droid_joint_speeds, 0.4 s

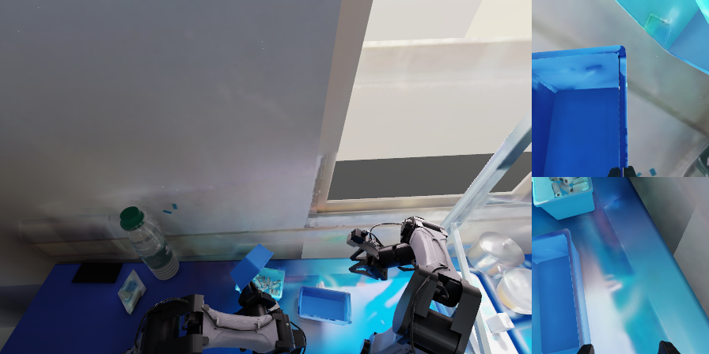R joints -29 88 62 -76 -43 -98, 246 -309 147, 19 68 -71, 92 -38 -12, 38. L joints -83 122 80 -80 -77 20, 205 9 138, 96 23 -18, -30 75 -59, 3. Camera -109 -50 892, 70 0 -71, -3 -100 -2

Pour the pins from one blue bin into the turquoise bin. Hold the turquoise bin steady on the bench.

[-0.19, 0.23, 0.38, -0.16, 0.14, -0.06, 0.58, -0.03, -0.14, 0.27, 0.28, 0.31, 0.44, 1.00]
